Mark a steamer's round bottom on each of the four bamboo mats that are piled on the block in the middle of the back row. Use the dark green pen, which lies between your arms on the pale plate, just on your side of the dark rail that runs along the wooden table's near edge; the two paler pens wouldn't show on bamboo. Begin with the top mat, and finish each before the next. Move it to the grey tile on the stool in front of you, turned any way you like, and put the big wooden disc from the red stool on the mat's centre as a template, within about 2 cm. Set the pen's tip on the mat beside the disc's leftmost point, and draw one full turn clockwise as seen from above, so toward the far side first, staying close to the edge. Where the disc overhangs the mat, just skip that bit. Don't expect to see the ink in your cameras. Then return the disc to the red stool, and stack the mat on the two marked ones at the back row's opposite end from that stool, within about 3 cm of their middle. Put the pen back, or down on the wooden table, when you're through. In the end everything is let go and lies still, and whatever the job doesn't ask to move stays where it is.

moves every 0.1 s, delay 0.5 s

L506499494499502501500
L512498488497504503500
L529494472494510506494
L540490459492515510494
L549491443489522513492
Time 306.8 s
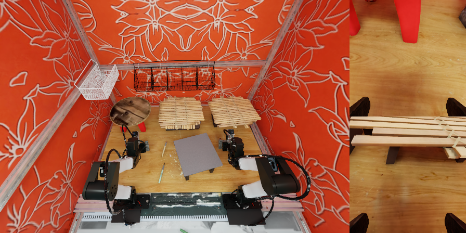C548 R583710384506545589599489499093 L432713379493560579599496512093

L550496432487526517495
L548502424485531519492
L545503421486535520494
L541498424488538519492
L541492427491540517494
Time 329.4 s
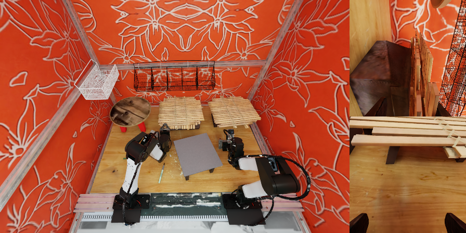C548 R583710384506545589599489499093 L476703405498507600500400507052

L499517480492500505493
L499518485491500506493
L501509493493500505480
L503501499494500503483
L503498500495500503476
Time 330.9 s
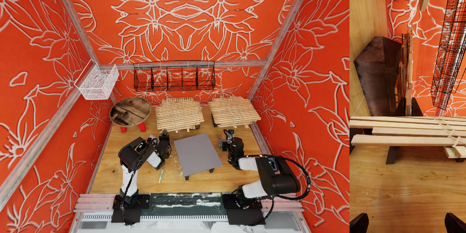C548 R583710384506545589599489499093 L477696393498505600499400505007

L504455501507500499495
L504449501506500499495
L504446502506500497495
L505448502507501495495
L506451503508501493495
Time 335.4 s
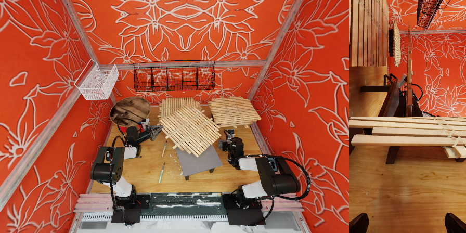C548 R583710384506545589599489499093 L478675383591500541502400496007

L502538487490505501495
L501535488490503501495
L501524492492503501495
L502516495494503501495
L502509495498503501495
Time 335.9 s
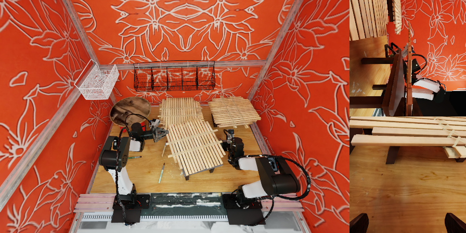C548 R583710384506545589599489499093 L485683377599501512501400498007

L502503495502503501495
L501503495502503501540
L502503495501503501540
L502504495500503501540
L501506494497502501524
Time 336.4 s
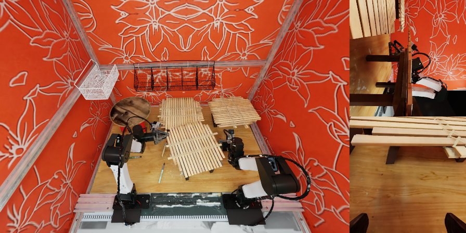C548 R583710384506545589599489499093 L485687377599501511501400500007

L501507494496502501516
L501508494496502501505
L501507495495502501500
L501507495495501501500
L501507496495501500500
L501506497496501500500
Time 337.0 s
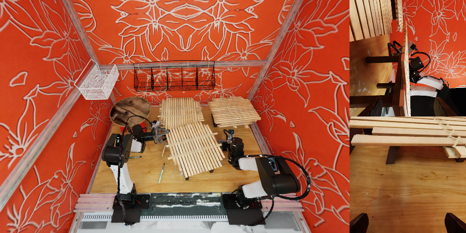C548 R583710384506545589599489499093 L485686377599500511501400494068

L500505498496500500500
L494510497493495500500
L488515496490491501500
L474512497492483500500
L463503501498477500500
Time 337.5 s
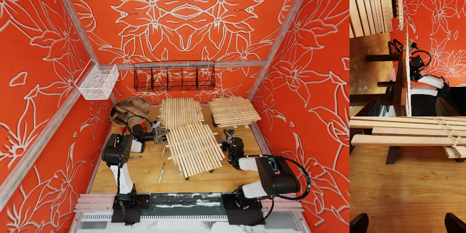C548 R583710384506545589599489499093 L485686376600501509501400495068

L449493508504473500500
L442485513509472500500
L431486521509469501500
L423492524506466501500
L416497526503465501496
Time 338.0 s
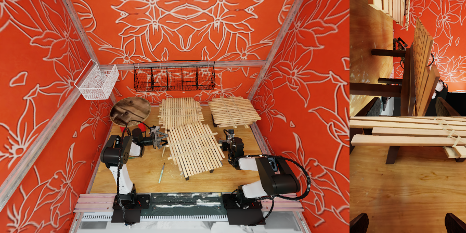C548 R583710384506545589599489499093 L480692371598503519502400508068

L414499526503465500495
L412498526503467501495
L412498525503469501500
L411500526503471501500
L410499527503472501500
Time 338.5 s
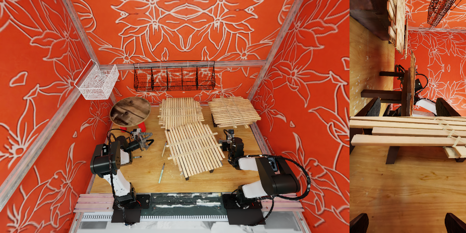C548 R583710384506545589599489499093 L452690377582503556500400504067

L417499524504475501495
L424497521504478502495
L444497519504483502500
L459497519503487502500
L476498517502492501500
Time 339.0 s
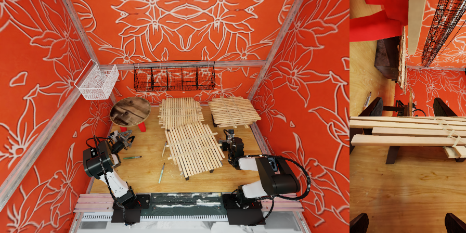C548 R583710384506545589599489499093 L418691385554502584499400503062

L485499515502494500500
L489501511501496500500
L492502508501496500500
L492500506501497500500
L492500506501497500500
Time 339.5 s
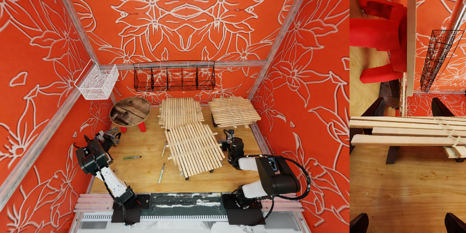C548 R583710384506545589599489499093 L399690391537501593501400500058

L492500506501497500500
L492500506
L493500505
L496499503
L498498501
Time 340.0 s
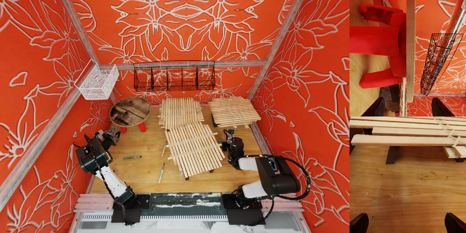C548 R583710384506545589599489499093 L398691392535501593501400500058

L499497500
L500498500
hold
hold
hold
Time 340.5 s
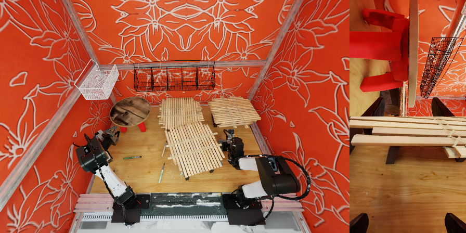C548 R583710384506545589599489499093 L396691393533501594500400501058

L500502503
L501504505499499499500
L502504512
L503503516
L504502519
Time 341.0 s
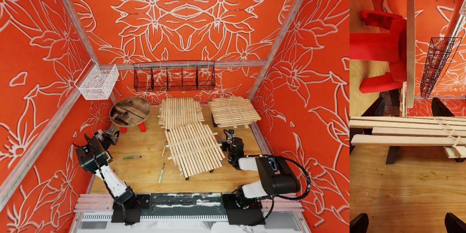C548 R583710384506545589599489499093 L396691393533500594501400500058

L504502519
L504502515
L503503511498500498500
L500503505498500498460
L498503502498500499460
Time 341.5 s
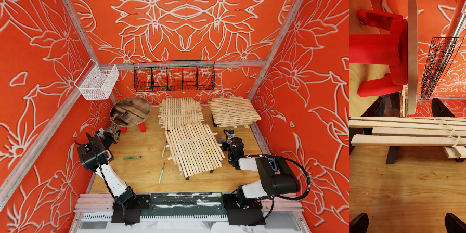C548 R583710384506545589599489499093 L397691398533499594502400499058

L498498500498500499463
L498493500498500499482
L498481500499500500492
L498469500500499501492
L499459499501499501492
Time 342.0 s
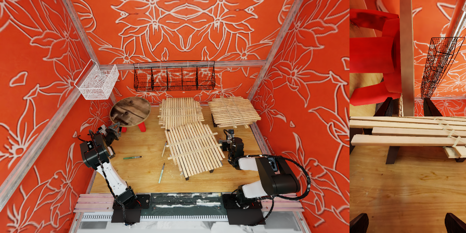C548 R583710384506545589599489499093 L399690402534498594502400497018

L499450499502499502492
L499450499505499504492
L499451500507500506492
L500457500509500507492
L501461499509501507492
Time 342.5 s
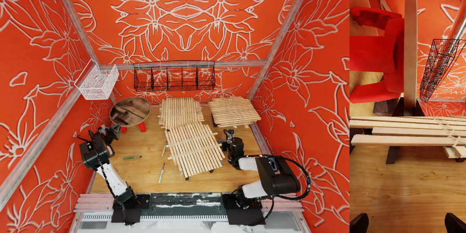C548 R583710384506545589599489499093 L399689402534502594498400503009

L501462499510501508492
L501461499511501508492
L501459499512501509492
L501459499512501509492
L501461499511501509492
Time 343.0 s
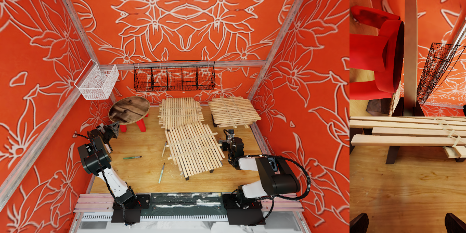C548 R583710384506545589599489499093 L398685402532506594494401509009

L501469499510501507492
L501482499506501505492
L501496499503501502492
L501503499
L500503499
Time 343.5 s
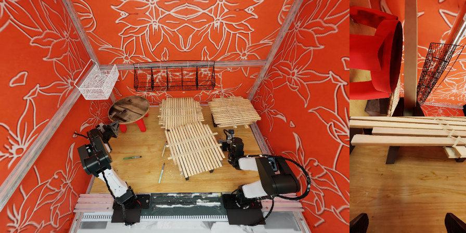C548 R583710384506546589599489499093 L398680403532504595497400505009

L500504499
L499505500
L499505500
L499506500
L499506500
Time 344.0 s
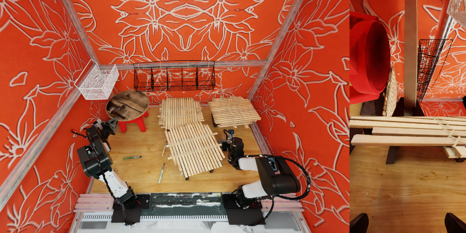C548 R583710384506546589599489499093 L398674402533499594502400499009

L499506500
L500505500
R500496499501501505500 L507506497498501499492
R501493498503501509500 L514506493498503499492
R502483496506502522494 L533506485498507499492
R503474493509503532494 L550501478500511500492
R501466488511502543491 L567493470502515501492
R497464485511500550494 L575486466504518503492
R491465481508497554491 L576484464505520503492
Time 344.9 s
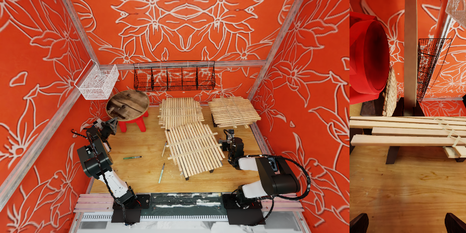C548 R582710384505545589600491498093 L399675402533500594501400499009

R487466478506493556494 L575487464505521502492
R481466474503489558491 L573492464503521501492
R478467471501486558494 L571495464501521501492
R473468468497482558491 L569495464501522500492
R471469467494479557494 L568495464500522500492
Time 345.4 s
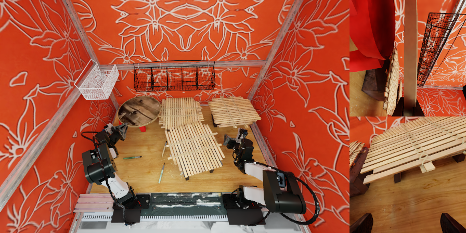C548 R586695381494529596592538494079 L423678392548502588499400502009

R471473467490477552491 L566498465498523499492
R472478468487476547494 L566498465496523499492
R473486474486477536494 L564498465495522500492
R474490480488479527500 L563499465494522500492
R478495488491484517500 L557500468494520500492
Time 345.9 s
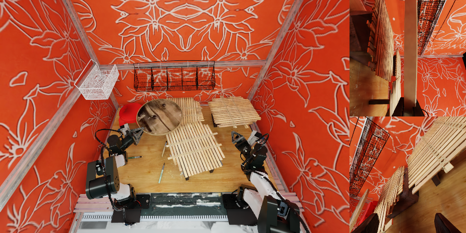C548 R583677371471507595548587509065 L452673378572498569501400496009

R483496493494488510500 L552501472493517501492
R489496496497493505500 L540500480494512501492
R493496498499495503500 L532497487495509501492
R495495499500497501500 L520493497498504500492
R496495499 L512492503
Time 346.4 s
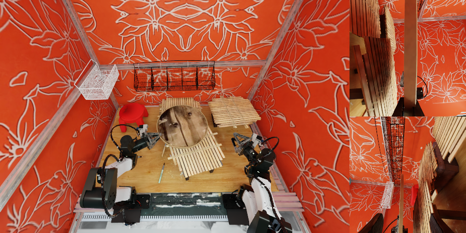C548 R575669363449498586505600505057 L480670363592497540499400493009

R497495499 L506495506
R497495499 L503497507497498501492
R498495500 L502497507497498501492
R498495500 L502497507
R499495500 L502497506
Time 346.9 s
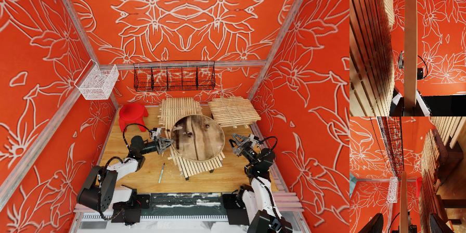C548 R573670362445499584500600501057 L493670354597498524499400496009

R500497500 L502496505
L502497504
L501498502
hold
hold
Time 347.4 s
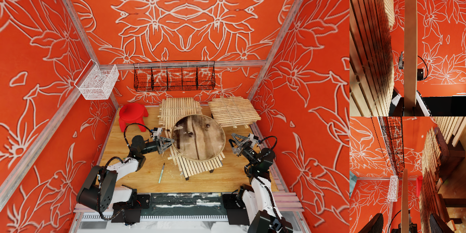C548 R572668362444498583500600502057 L494670355597499525500400498009

L500498499
L500497499
L500497499
L500497499
L500498499
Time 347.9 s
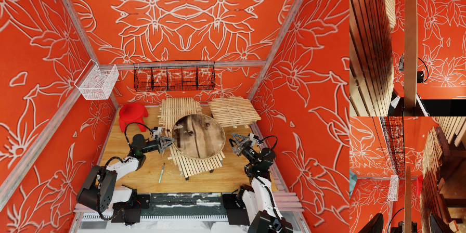C548 R572668362444498583501600503057 L494670356596500527501400500009

hold
hold
hold
R496495501502498499500
R493490502503496499500
R484491503503492499500
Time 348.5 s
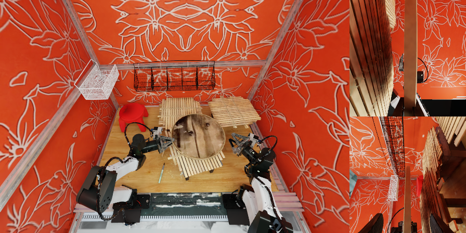C548 R572668362444498583501600503057 L494670356596500527500400500009

R477494503503488499500
R473498503502486500500
R473498503502486500500
R478498502502489500500
R484497501502493500500
R492499499501497500460
R496500498501499500460
R499500499501500500463 L500500500501500500508
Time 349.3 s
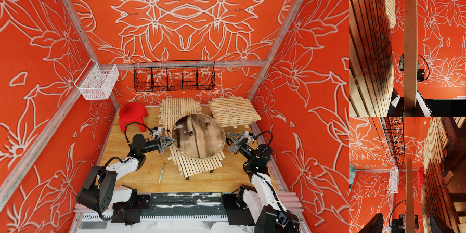C548 R564668363432499574500600501057 L494670356596500527500400500009

R499499499502500500483
R499501499500500500492 L500501500500500500514
R499502499500500501492 L500502500500500500512
R499501499500500500492 L499508498497501501525
L499515495494501502518
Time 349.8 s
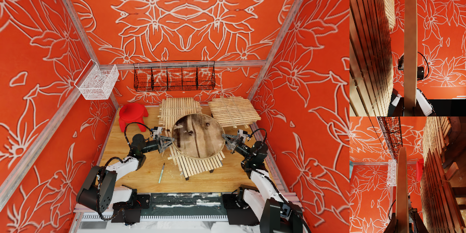C548 R560668363428500570500600500009 L494669356596500527500400499009

L497523492490502504526
R499498499 L496531489486503505517
R499498499 L488535486483504505516
L480542484480505506508
R500498500 L469547485475502506500
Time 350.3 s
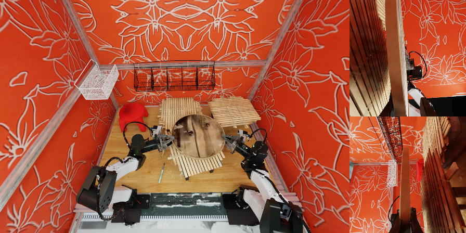C548 R560669363428501570499600498009 L494666356596496526498400492039

R500497500 L463551486470499506500
R500496500 L463541496471493505500
R500496500 L465530505473488503500
R500497500 L468538508465484503495
R500498500 L469550510456481503495
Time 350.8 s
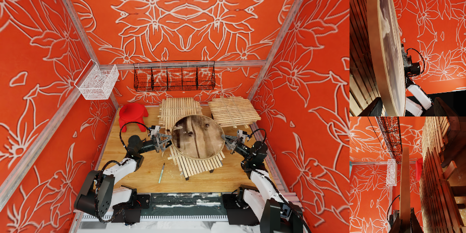C548 R560670363428501569500600498009 L488665354597496525498401490063

L467561511448478504494
L464568511443474504500
L460574507438472506495
L458578502436471507500
L455581495434472510495
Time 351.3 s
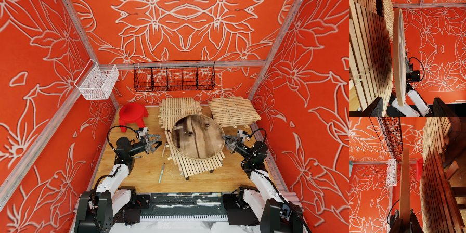C548 R560669363428500569500600500009 L474665355591502541501400502059

L453584488432472512500
L452585479430475514495
L451583470429477516500
L452579463430481517495
L453574455431485517500
